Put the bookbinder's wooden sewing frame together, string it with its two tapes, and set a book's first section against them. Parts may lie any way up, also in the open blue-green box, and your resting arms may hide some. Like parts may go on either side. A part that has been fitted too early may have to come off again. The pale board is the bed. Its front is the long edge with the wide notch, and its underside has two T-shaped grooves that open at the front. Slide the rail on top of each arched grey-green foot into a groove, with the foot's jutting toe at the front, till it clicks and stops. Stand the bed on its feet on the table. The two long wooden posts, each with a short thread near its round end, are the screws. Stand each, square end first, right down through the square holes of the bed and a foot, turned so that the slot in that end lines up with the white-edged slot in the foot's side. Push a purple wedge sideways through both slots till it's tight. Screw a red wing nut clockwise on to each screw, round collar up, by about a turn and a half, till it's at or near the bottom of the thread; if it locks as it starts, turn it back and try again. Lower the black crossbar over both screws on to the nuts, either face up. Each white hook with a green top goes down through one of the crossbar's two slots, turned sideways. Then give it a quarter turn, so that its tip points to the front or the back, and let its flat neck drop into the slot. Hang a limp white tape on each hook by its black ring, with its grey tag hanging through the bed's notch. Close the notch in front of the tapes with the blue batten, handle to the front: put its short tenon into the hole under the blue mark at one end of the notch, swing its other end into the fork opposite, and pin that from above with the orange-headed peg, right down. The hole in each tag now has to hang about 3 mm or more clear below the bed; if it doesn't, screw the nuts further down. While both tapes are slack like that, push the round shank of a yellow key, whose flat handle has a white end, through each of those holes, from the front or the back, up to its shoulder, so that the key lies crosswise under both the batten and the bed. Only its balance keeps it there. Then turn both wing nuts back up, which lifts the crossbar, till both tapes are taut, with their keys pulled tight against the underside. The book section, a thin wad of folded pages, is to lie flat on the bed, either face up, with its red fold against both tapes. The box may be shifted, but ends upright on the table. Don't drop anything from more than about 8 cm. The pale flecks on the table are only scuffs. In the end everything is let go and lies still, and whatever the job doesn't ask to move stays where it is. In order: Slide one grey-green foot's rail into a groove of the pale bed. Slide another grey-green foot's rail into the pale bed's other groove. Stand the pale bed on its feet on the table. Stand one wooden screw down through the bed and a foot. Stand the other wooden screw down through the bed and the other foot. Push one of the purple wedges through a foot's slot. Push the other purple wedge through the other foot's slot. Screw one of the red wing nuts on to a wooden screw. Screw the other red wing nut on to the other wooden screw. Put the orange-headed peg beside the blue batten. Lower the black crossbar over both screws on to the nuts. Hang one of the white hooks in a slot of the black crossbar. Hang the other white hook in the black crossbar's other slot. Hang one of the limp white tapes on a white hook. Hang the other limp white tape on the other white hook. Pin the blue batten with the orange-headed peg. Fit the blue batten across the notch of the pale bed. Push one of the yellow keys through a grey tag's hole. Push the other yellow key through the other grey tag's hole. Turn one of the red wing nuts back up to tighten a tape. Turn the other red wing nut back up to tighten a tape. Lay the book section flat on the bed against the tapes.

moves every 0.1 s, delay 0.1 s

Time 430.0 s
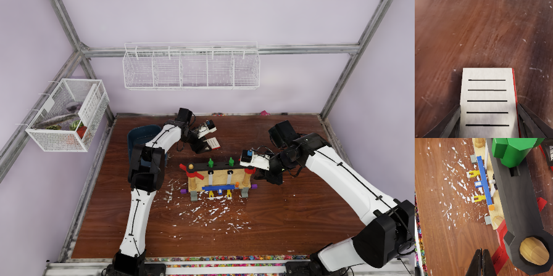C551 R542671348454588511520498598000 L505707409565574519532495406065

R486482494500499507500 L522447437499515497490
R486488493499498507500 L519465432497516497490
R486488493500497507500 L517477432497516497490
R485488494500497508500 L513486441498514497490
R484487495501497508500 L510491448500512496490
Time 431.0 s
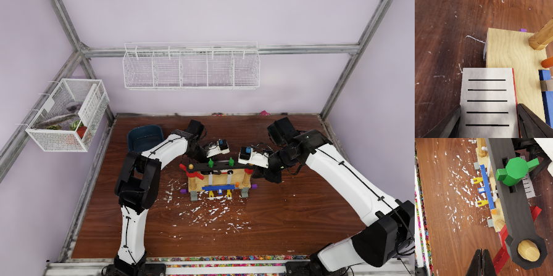C551 R539668347451587509519501598000 L514701374568573496509487401065

R499495500 L503492492503503497490
R500497500 L503491493502503498490
R501498500 L502491493502503498490
L502491493502502498490
R502501501 L502491493501502498490
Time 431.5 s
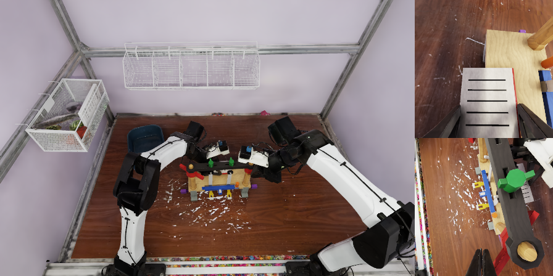C551 R538667347449585510519500598000 L514701374569573497508489401065

R502501501 L502492494501502498490
R501501501 L501492497
L499493499
L499495500
L499497501
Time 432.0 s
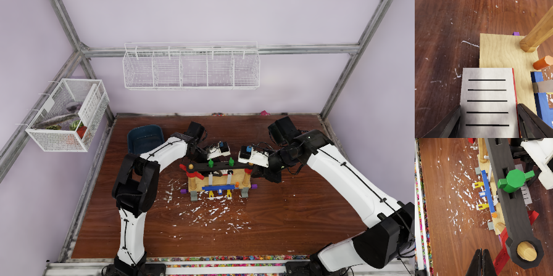C551 R538666347449585510519500598000 L515699372570572496505490401065

R501502500
R501502500
R501502500
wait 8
L499503499
L499505499
L499507498500499501490
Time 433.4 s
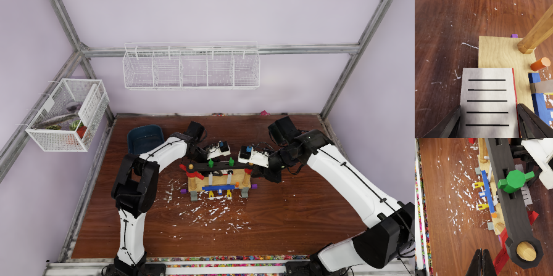C551 R538666347449585510518500598000 L515699371570572496505489401065

L499508499
L500505501
L500502503
L499501503
L499501503
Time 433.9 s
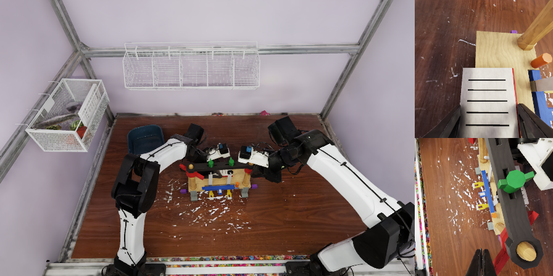C551 R538666347449585510518500598000 L514701371570572496505489401065

L499501503
L500501502
L499501502
L499501502
L499501502
L499500501
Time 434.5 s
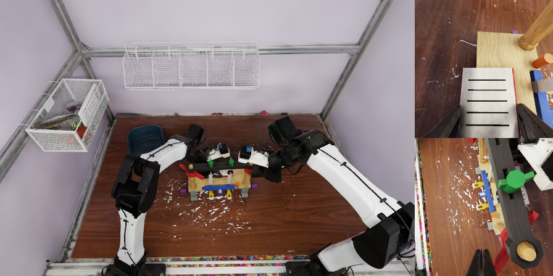C551 R538666347449585510518500598000 L515701371570571496505490401065

hold
hold
L499500500501499501514
L499501500501500501512
L499500500500500500509
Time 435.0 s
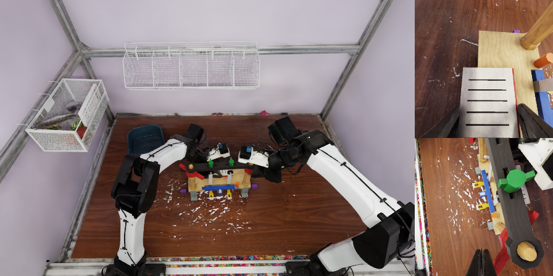C551 R538667347449585510518500598000 L514702371569572497507490401076

L501498501
L502498500
L502498499
L501491500
L501483501
L499483508501501500480
L498483516504501501480
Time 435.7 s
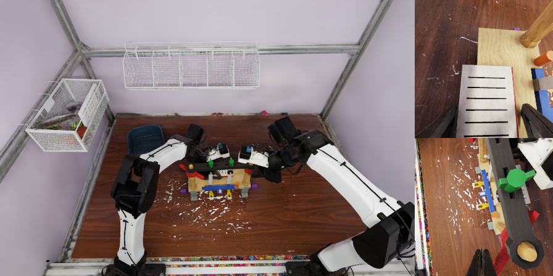C551 R538667347449585509518500598000 L514700371569573497507490401067

L498489520505501502468
L495500521504500504478
L494509522503500506468
L493516521501500507479
L494519515500500506489
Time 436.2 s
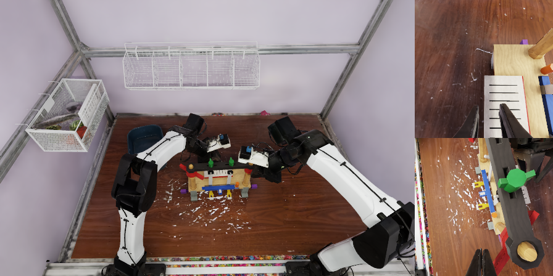C551 R538667347449585509518500598000 L515693380568573504506499400015

L494520512500500506484
L494519511500501505484
L496518512500501505500
L497519508499501504500
L498520503498500503500
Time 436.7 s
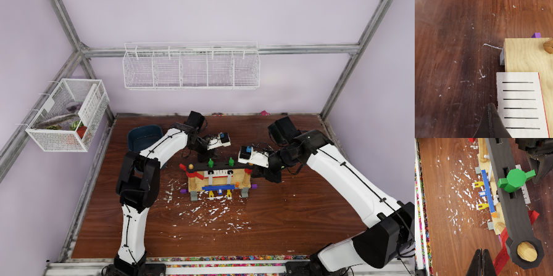C551 R538667347449585509518500598000 L514695383565576505506502400000

L499521499498501503500
L500522498498501502500
L500522498498501502500
L500521499498501502500
L500518500
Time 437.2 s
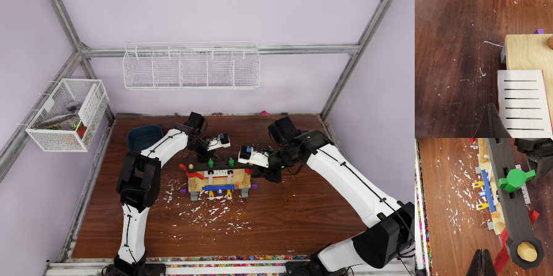C551 R538667347449585509518500598000 L513697383565576505506502400000

L500517501
L499517500498500502500
L499517500498500502500
L499516499498500502500
L499513499
